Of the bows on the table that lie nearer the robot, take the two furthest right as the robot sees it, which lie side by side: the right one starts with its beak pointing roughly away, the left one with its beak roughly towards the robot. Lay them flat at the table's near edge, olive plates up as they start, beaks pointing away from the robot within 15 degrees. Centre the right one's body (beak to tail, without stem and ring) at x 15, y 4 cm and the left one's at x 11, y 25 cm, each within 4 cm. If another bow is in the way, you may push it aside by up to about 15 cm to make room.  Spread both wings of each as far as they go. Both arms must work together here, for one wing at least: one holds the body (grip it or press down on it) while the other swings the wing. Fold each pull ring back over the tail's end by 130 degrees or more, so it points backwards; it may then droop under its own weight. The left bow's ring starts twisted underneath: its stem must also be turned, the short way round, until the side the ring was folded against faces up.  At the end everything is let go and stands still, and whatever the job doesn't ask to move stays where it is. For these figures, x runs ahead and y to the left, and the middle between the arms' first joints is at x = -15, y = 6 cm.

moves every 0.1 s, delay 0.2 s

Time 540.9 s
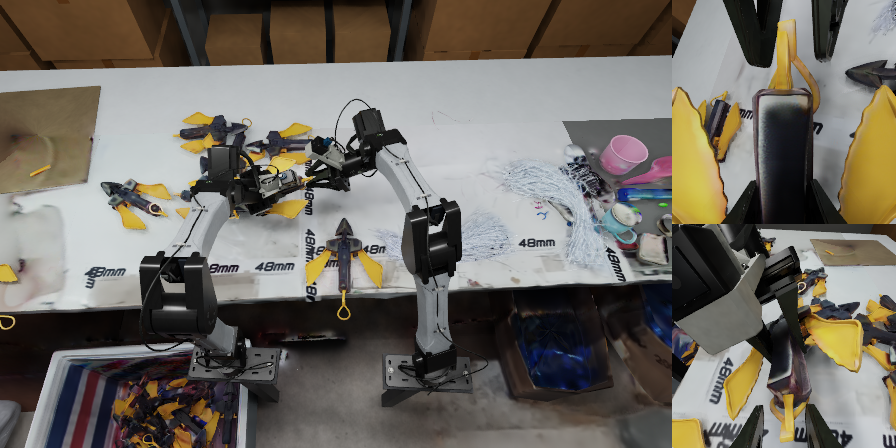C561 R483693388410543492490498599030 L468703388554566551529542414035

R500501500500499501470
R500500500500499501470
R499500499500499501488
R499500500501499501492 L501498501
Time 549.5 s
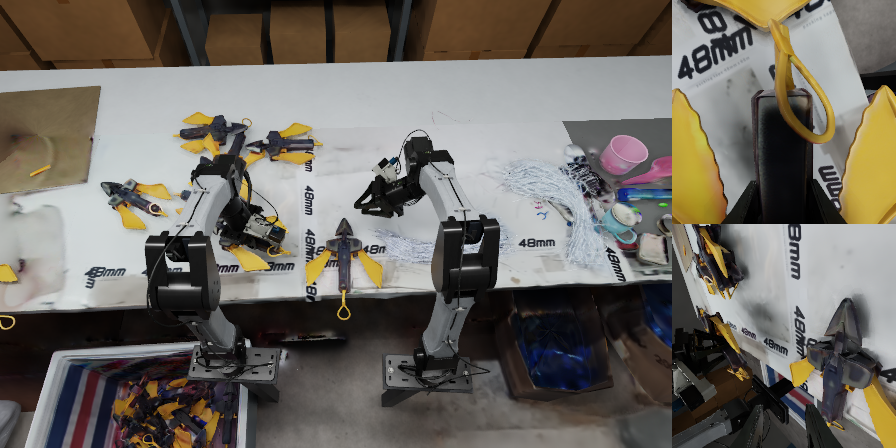C561 R516707376425566500565575494030 L452722358522597493460502408035

R503497498 L499545489493501501490
L500526491494501501490
L501515492495501500490
L501510493496501500490
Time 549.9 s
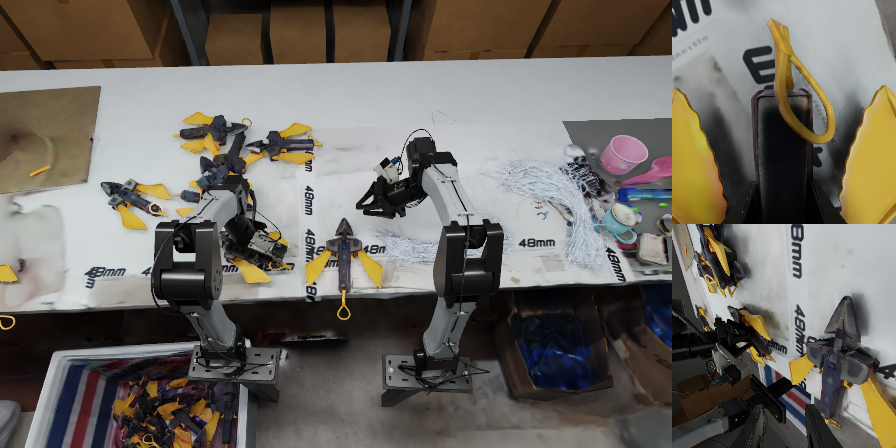C561 R517705375425566502566575496030 L451738357520597491458500409035

L501509493496501500490
L501509493496501500490
L501509493496500500490
L501507494497500500490
L501504497
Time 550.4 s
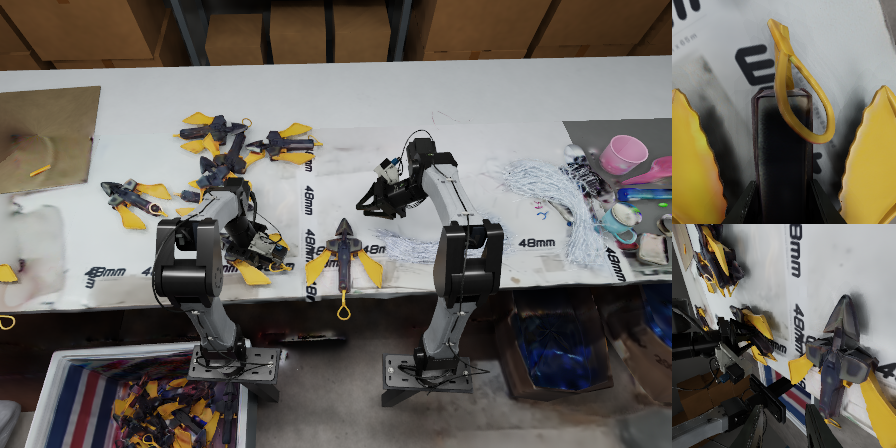C561 R517706375425566502566575496030 L451740357520597489458499409035

L501502499
hold
hold
hold
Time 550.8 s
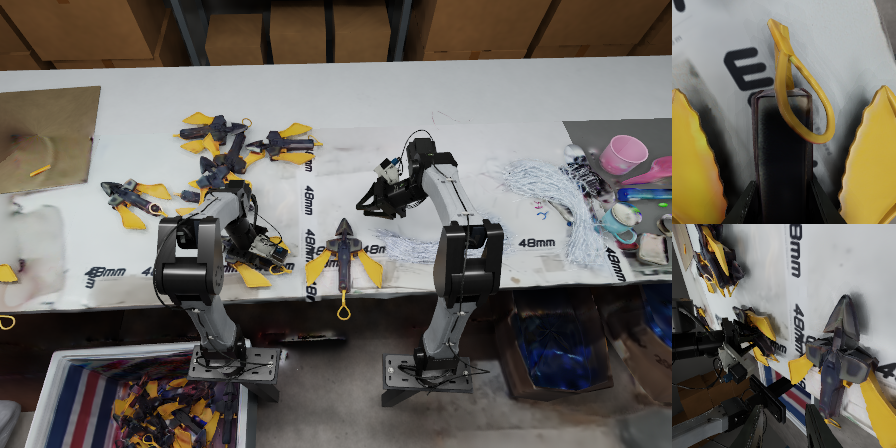C561 R517706375425566502566575496030 L451741356520597487458497409035

hold
R500500500500500500470 L500500500500500500514
R500500500500500500470 L500500500500500500511
R500500500500500500491 L500500500500500500509
hold
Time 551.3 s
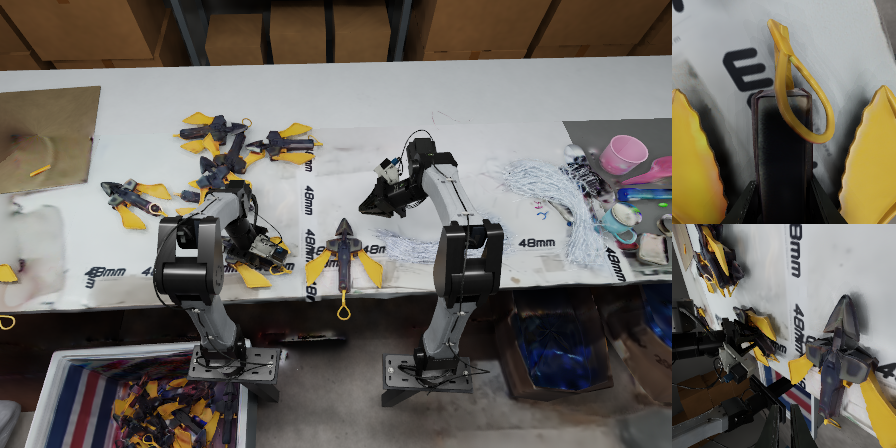C561 R517706375425566502566575496005 L451741355520597487458497409040

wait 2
L500496500
L500492500
L500486502
L500480502
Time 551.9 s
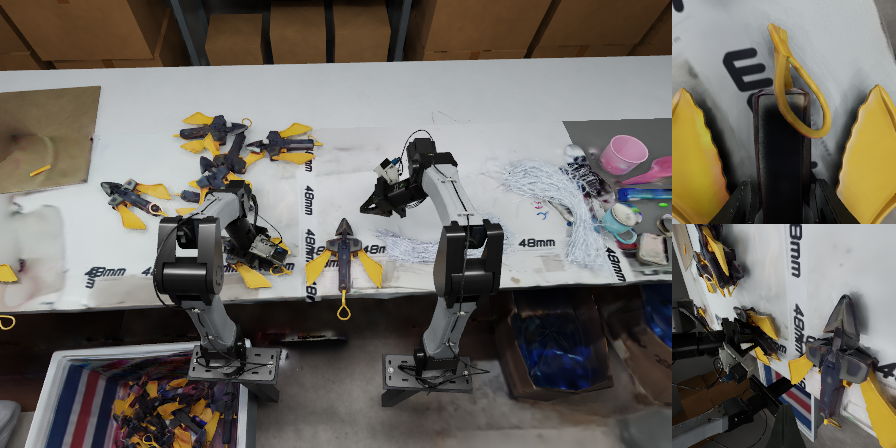C561 R517706375425566502566575496000 L451741355520597487458497409045

L499473507
L499467512505500501500
L499462514507500501500
L499459513507500501500
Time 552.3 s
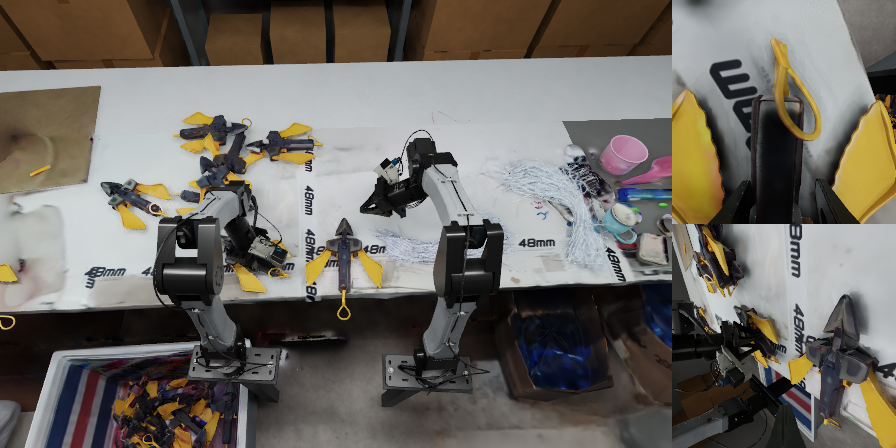C561 R517706375425566502566575496000 L451738353520596482458492410045

L499461512507500500500
L499464512507500500500
L499471511506478503500
L499477511505455507500
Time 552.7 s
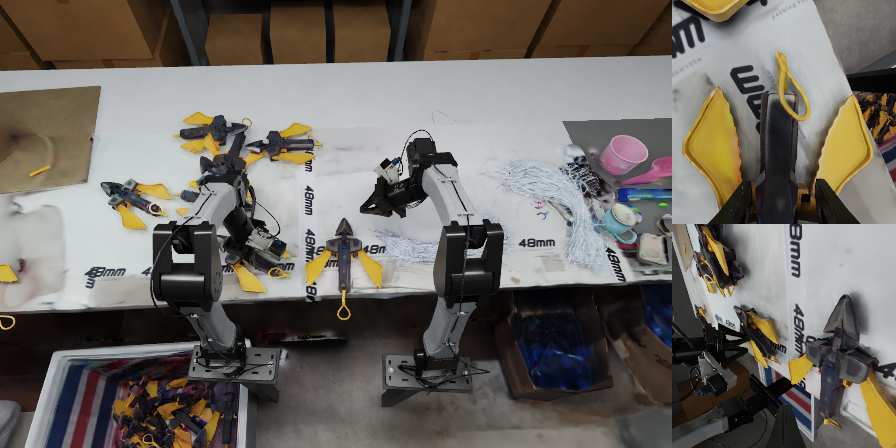C561 R517706375425566502566575496000 L451729353520596482457492410045

L499479509504437509500
L498484504501427509500
L497489500499423509500
L496491500498420509500
